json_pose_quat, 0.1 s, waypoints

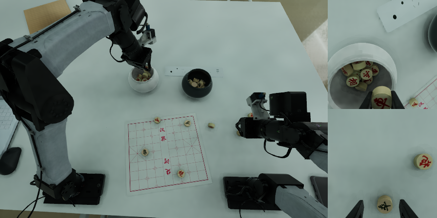R 214 -304 52, 36 3 -93, 3 -100 -2, 48. L 428 80 119, 7 -28 -96, -47 -85 22, 25. Camera 58 -3 561, 40 1 -92, 2 -100 -1
{"right": {"position": [0.214, -0.304, 0.052], "rotation": [0.013, -0.983, -0.010, -0.185], "gripper": 0.048}, "left": {"position": [0.428, 0.080, 0.119], "rotation": [0.131, 0.960, -0.236, 0.068], "gripper": 0.025}}

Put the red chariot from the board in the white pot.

{"right": {"position": [0.211, -0.308, 0.040], "rotation": [0.005, -0.982, -0.012, -0.186]}, "left": {"position": [0.440, 0.086, 0.121], "rotation": [0.134, 0.959, -0.238, 0.072], "gripper": 0.014}}
